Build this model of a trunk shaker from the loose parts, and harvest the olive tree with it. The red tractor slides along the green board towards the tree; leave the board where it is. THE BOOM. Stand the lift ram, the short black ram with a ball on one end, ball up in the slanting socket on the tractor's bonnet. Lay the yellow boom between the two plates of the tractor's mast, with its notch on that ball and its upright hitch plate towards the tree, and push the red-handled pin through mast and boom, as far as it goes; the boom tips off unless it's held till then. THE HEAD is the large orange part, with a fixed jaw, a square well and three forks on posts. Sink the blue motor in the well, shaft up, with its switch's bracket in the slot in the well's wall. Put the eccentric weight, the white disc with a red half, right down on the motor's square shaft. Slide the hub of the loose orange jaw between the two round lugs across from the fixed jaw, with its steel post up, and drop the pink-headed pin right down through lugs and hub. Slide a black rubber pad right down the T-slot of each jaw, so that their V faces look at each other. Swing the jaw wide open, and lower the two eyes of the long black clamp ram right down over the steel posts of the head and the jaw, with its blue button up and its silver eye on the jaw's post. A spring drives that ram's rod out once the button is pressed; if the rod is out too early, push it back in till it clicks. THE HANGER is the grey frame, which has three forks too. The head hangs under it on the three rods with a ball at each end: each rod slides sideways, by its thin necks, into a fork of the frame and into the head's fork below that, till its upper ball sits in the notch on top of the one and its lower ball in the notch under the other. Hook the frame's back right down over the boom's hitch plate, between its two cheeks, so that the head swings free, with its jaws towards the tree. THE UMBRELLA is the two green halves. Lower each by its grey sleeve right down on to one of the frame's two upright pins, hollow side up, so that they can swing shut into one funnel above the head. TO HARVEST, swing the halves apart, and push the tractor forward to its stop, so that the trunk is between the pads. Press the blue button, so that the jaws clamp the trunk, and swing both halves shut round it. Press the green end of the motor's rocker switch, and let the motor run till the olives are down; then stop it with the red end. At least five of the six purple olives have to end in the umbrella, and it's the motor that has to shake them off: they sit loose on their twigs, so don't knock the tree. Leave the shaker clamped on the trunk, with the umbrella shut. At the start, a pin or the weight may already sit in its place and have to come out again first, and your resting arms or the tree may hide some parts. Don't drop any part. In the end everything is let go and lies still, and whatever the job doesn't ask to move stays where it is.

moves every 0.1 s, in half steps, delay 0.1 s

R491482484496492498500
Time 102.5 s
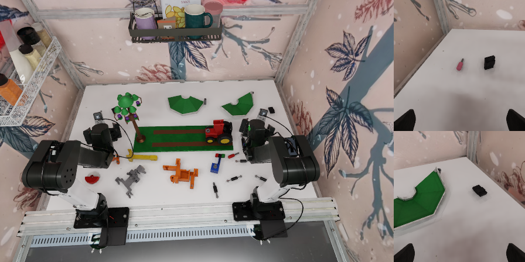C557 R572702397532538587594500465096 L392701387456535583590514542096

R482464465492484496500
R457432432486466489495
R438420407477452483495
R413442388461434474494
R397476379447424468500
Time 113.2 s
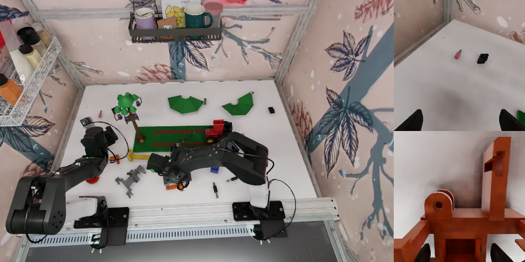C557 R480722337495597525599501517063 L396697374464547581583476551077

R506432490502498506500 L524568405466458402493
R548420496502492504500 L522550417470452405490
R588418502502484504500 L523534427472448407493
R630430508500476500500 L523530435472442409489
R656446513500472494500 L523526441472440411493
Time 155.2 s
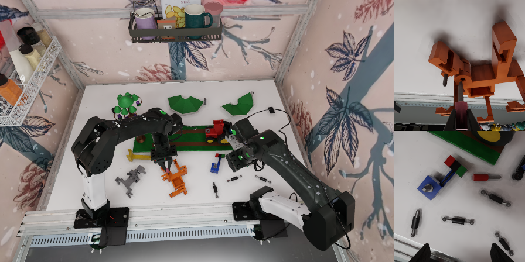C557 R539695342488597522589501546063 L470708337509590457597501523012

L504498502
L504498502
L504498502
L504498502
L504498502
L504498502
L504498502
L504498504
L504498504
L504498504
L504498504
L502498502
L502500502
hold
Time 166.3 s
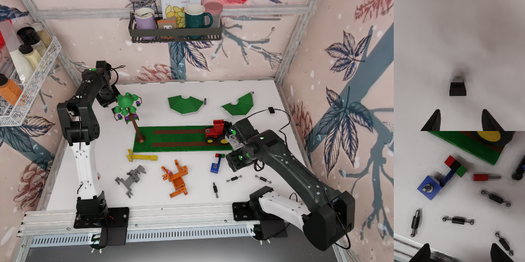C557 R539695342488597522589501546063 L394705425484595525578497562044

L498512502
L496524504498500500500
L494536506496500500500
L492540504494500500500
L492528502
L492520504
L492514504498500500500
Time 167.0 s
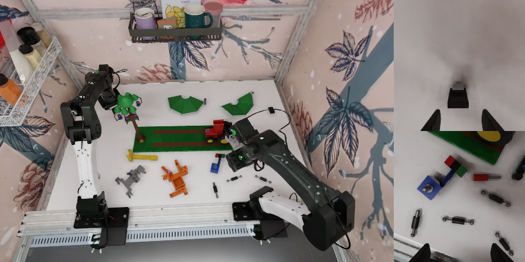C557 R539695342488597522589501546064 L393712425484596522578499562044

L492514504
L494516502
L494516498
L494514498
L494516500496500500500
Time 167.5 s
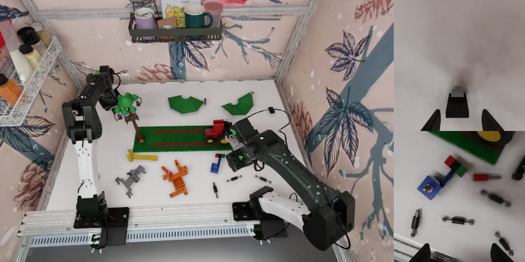C557 R539695342488597522589501546064 L393714426484596522578499562044

L494520500
L494520496
L494512492
L494504492
L494502492
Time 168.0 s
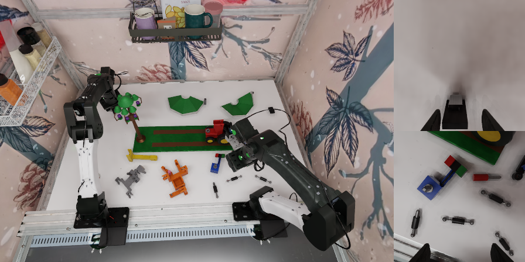C557 R539695342488597522589501546064 L393717427484596521578500562044

L494502492
L494502492
L494502492
L498502492
L500502494
L502502494
L502502494
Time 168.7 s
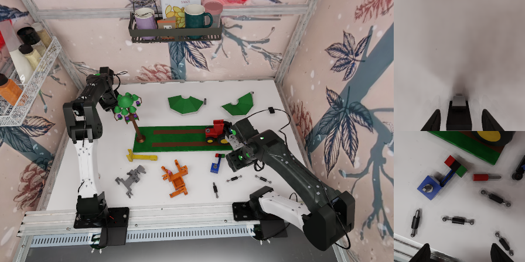C557 R539695342488597522589501546064 L392717427484596521578500563044

L502502496
hold
hold
hold
hold
L502498500500502500469
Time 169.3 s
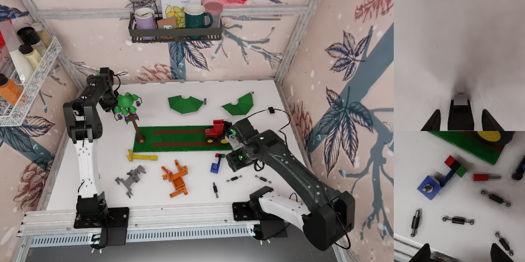C557 R539695342488597522589501546064 L392717426484597520578500563044

L500498500500500500469
L500496500500500500483
L500496502502500500491
L500498502502500500491
L500498502502500500491
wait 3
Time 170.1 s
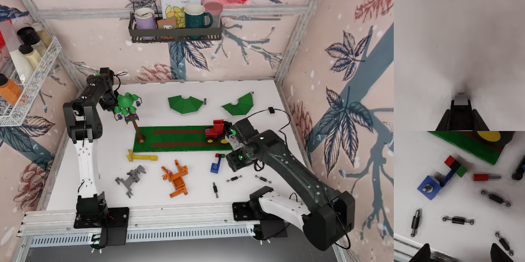C557 R539695342488597522589501546064 L392718426484597520578501562024

hold
L500474498
L500450496
L497426476506498500490
L494404460512496499490
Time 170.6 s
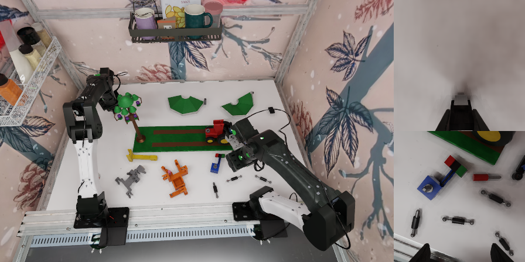C557 R539695342488597522589501546064 L392717425484597519578501562024

L491390444518494499490
L484386447524492499490
L484396451528492499490
L486410451526492497490
L488418449524494497490
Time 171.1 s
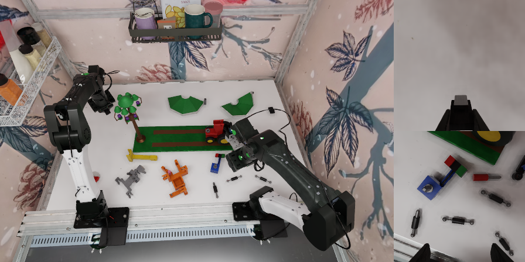C557 R539695342488597522589501546064 L390699409483595524576497565024

L490416452524494497490
L494416450524496495490
L496418446524500495490
L499420442524502495490
L501422440522504497490
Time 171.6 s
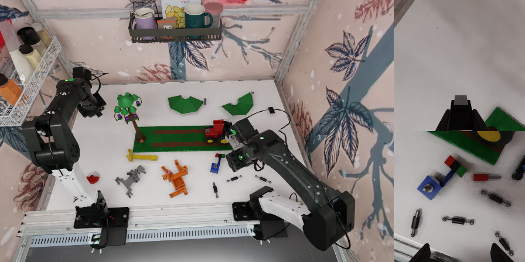C557 R539695342488597522589501546064 L389686395484593534574489566024

L505424440522508497490
L507428438520510497490
L511434432518514495490
L513438429516516495490
L519442423514520497490
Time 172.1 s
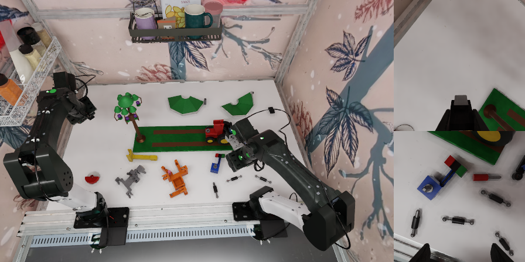C557 R539695342488597522589501546064 L389673380487588546577480561024

L526444421512524497490
L532450419510528496490
L536456420510532496490
L544464418508538498490
L550470418508542498490
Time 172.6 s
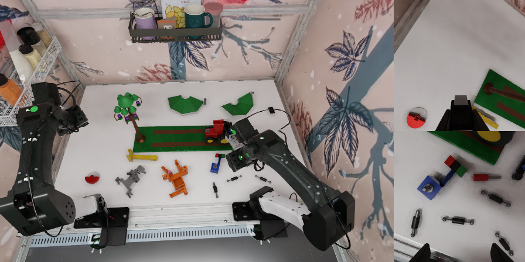C557 R539695342488597522589501546064 L393663363493584554584476548024

L560476421506548500490
L568482421506552500490
L577492425504558502490
L581498430504560504490
L589510438504564506490
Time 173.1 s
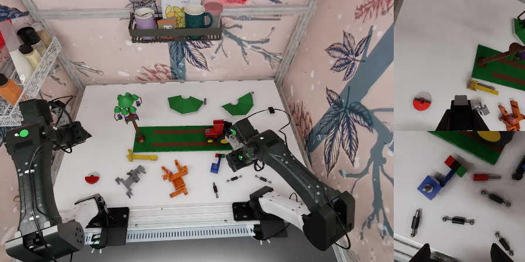C557 R539695342488597522589501546064 L402660348505581558594477525024

L595516444504566506490
L598524454502566508490
L596526464502562508490
L593530476504558510490
L583536488503550512490
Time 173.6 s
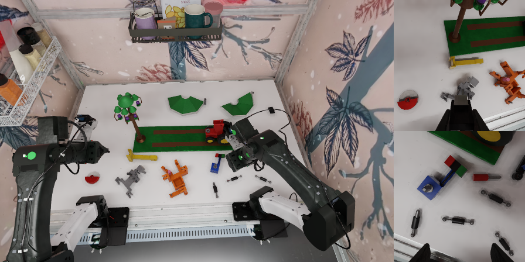C557 R539695342488597522589501546064 L423666335527582550596483477024

L578534504505542512490
L575532517507534512490
L577532529510530510490
L578536538508528510490
L578536544508526508490
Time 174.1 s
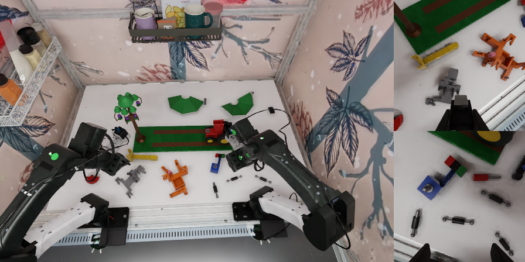C557 R539695342488597522589501546064 L437676332533587538585491447024

L582536548510528506490
L584536550510528506490
L588534550510530504490
L590534552508532504490
L590534552510532504490
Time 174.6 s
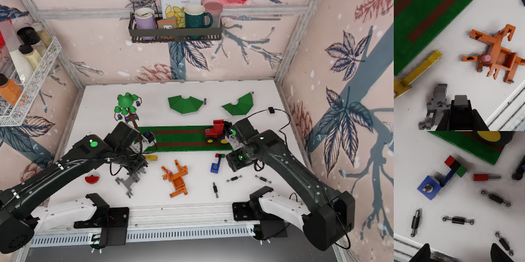C557 R539695342488597522589501546064 L452690338530592526571497430024

L590536554508532504490
L591532558508530502490
L595524564508530500490
L599522567508530498490
L590520554508528498490
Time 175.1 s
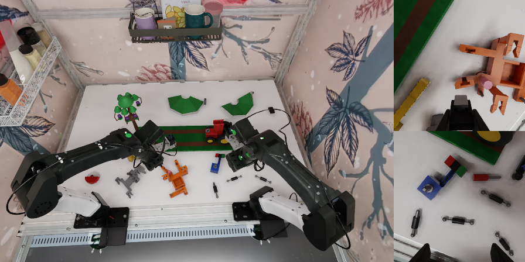C557 R539695342488597522589501546064 L465702345525595518557500418024

L578520542506524500490
L559512525504518498490
L545504518502512498490
L534500512502508496490
L530498509502506498490
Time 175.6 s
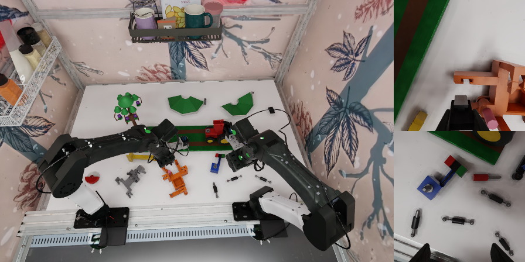C557 R539695342488597522589501546064 L472708349523596515549501413024

L528496509502506496490
L526494509502504496490
L526490511502502494490
L524488511502502494490
L524488511502502494490
L524488511502502494490
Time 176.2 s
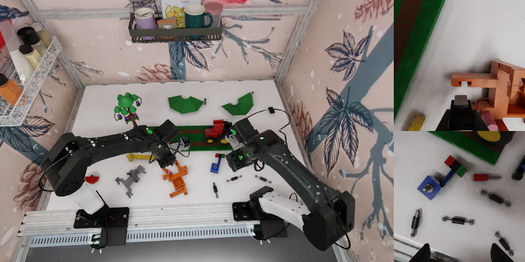C557 R539695342488597522589501546064 L473709349523596514548501412024

L520490509
L514496503
L508500500
L504500498
hold
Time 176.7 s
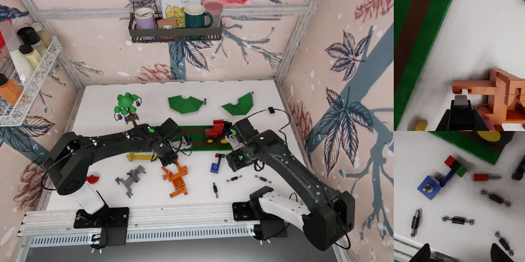C557 R539695342488597522589501546064 L475708350525596515547501412024

hold
hold
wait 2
L502502498
L504504496500502502490
L506508494
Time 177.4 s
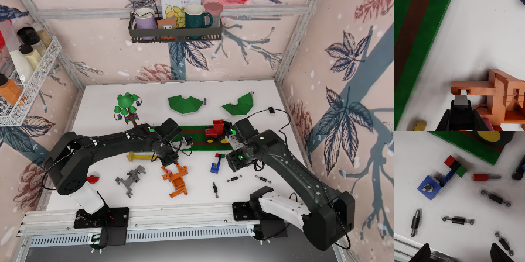C557 R539695342488597522589501546064 L476708350525596514547501412024

L506510494498502504490
L502508496
L500506500
L496502500
L496502500
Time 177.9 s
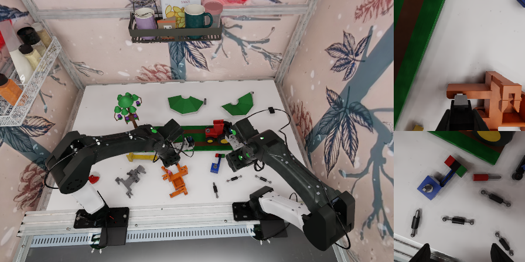C557 R539695342488597522589501546064 L477709349525596513545501411024

L496504500
L494504498
L494504498
L494504498
L494502498
L494502498
L496502500
L496502500
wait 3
L496502502
L496502502
L494504504
L496504502
L496504502
L496504502
L496502500
L496504500
L496502502
L496504500
L496504502
L496504500
hold
hold
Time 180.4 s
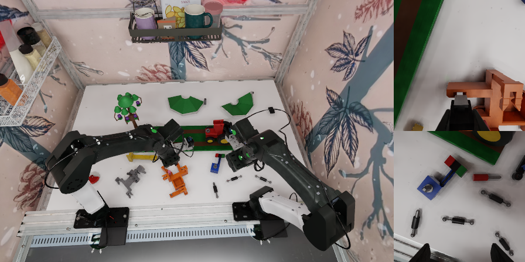C557 R539695342488597522589501546064 L476709349524596513546500411024

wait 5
L500500502
L500502502
L502504502498498500490
L502506500
L502508500
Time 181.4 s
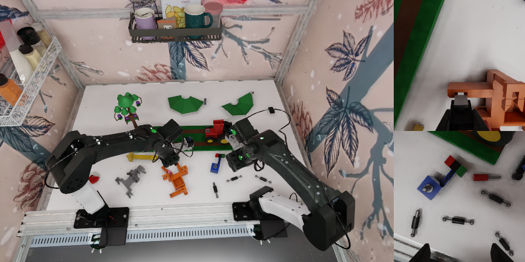C557 R539695342488597522589501546064 L476710349524596513546501411023

L502508502498498502490
L502510502
L502510500498498504490
L502510502
L504508502498498504490
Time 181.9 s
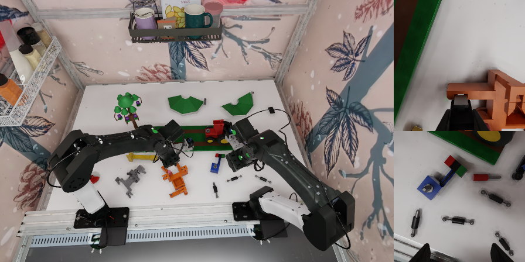C557 R539695342488597522589501546064 L476711349523597512546500411023

L504506502
L504502502
L504498502
L506496502
L506496502
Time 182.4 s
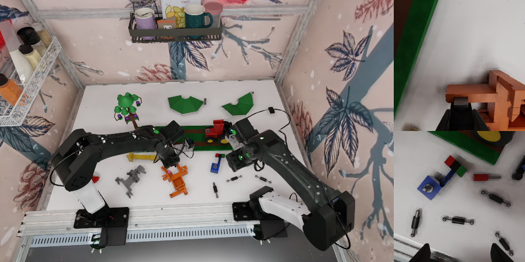C557 R539695342488597522589501546064 L476713349522597511546500411023

L506496502
L504494502
L504494502
L502496502
hold
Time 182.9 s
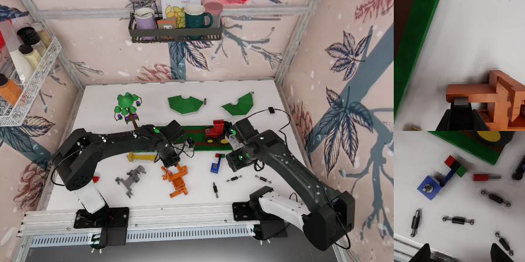C557 R539695342488597522589501546064 L476712349521597511546500411023

L502504502502500498490
L502510502
L502516502502502496490
L500520500504502494490
L498526498504502494490
L498530494
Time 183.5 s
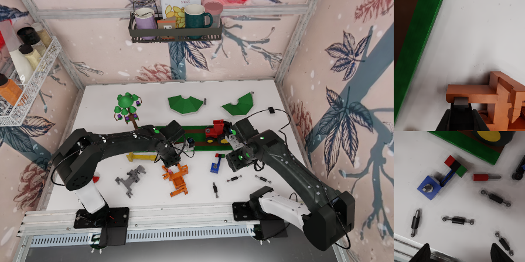C557 R539695342488597522589501546064 L477714350523597512546500411023

L498520496
L498514496
L498512494
L496512494
L496512494
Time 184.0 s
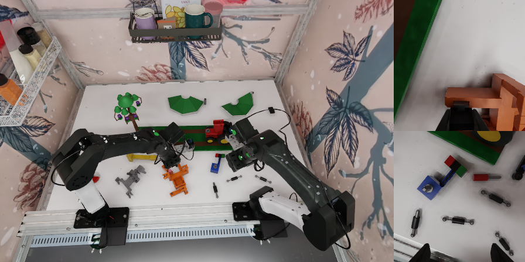C557 R539695342488597522589501546064 L477715350524596514546501411023

L496512494
L496510492
L496506494
L496504494
L496500496
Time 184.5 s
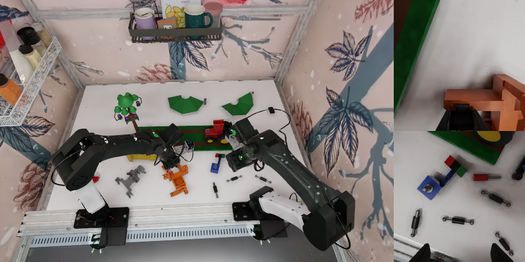C557 R539695342488597522589501546064 L477716350524596514546501411023

L498500496
L496500496
L498500496
L498500496
L498500496
L496500496
L496500498
L496500496
L498500496
R517506523508504502500 L498500496498500500514
R532510545516506505500 L498500498500500500513
R562520585528510509500 L500500498500500500509
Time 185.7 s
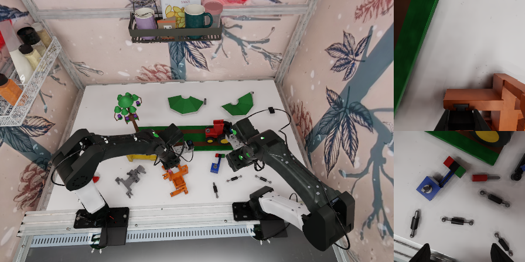C557 R542696345489596524591500542064 L476717349523597513546501411035

R577524614540508512500 L506494504
R582522638549504512494 L506484506504500494500
R577518650555498513494 L506474506506500492500
R575514662559496513494 L504460504508500490500
R579510666564496511500 L502450502508500490500
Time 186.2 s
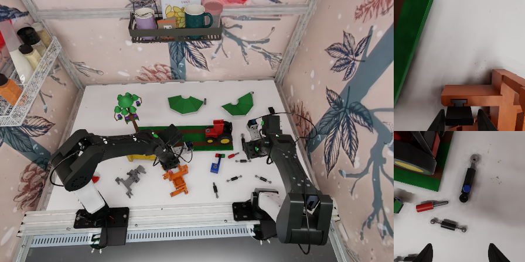C557 R562704365489589544597500526057 L476715349525596514546501411035

R580504670566498509500 L477444487504494494500
R584496672570500509500 L451444472500488498500
R588492672568502507494 L410454448498474500500
R594486672568504507494 L381468435496462502500
R598474679568504505495 L361476430494448504500
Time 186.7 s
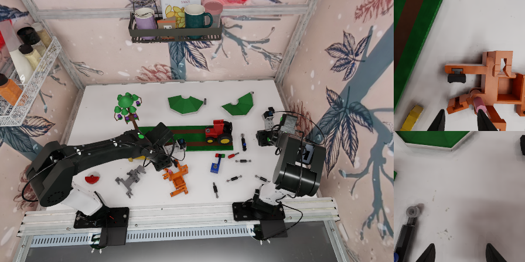C557 R578714389487576564598502519052 L468705343528594518550502413035

R602464681570506503500 L357476433492440506500
R591462658562506503500 L352474447492430508500
R578464634552504502500 L348472451490424510500
R558464601540502502500 L359474474490426510500
R545468578532500501500 L374476490488432509500
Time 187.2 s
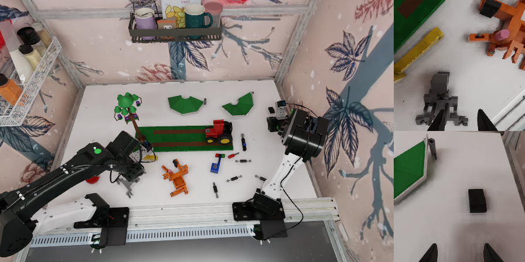C557 R598716419490553584599499512049 L439697332520594526581499441035

R524476545522500503500 L410484508488448509500
R513482525514498503500 L441480521492464508500
R505488512510498502500 L475480521498482504500
R506490510508498502500 L489482518502492502500
R506490510508498502500 L495486512
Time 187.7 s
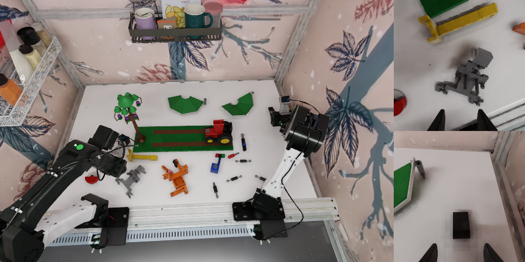C557 R600714423490548587599499512049 L427696333510597522593499463035

R506490508508498502500 L497486512
R504492506506500502500 L497486514506498502500
R502496504 L497484514506498500500
R500498504 L497488514
L498492510
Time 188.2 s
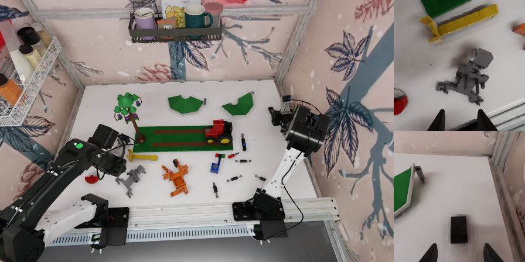C557 R601713425489545589599499512049 L426694334511597524593499464035

L498498504
hold
hold
hold
hold
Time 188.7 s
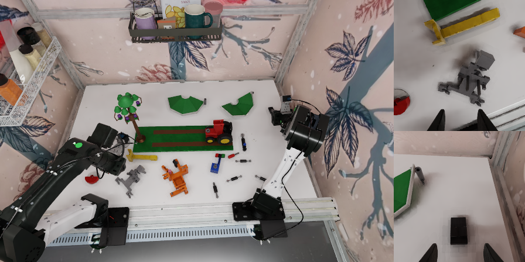C557 R601713425489545589599500512049 L426694334510597524593500464035

R498514506498498500500
R497528514498496500500
R497526512
R496528510498496500500
R493520512
R495516516500496498500
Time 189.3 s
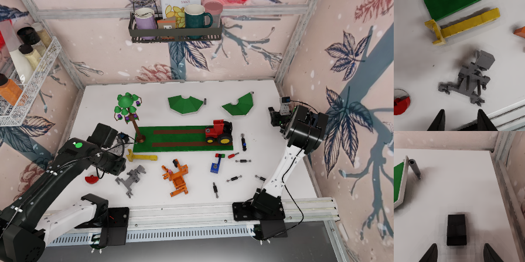C557 R602718426489546588599501512049 L426694334510597524593500464035

R493512512
R490510510
R488512509498494500500
R487516511498494500500
R487518511498494500500
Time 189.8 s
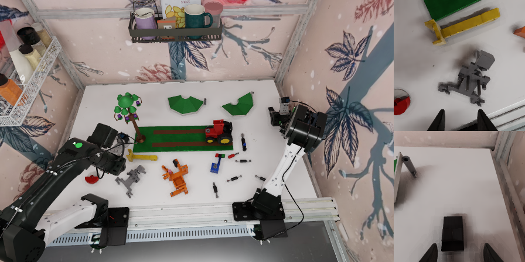C557 R602720428488546588599501513049 L426694334510597524593500464035

R486520509496494500500
R484516505
R484510503
R486508499
R486508499
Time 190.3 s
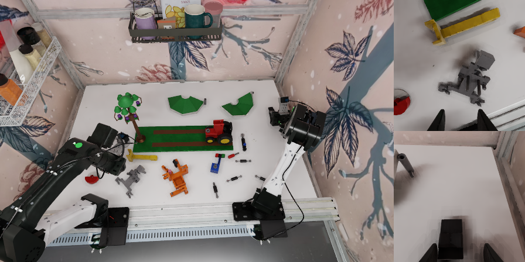C557 R602722430487546588599502513049 L426694334510597524593500464035

R486508499
R488508499
R492506498
R496506498
hold
hold
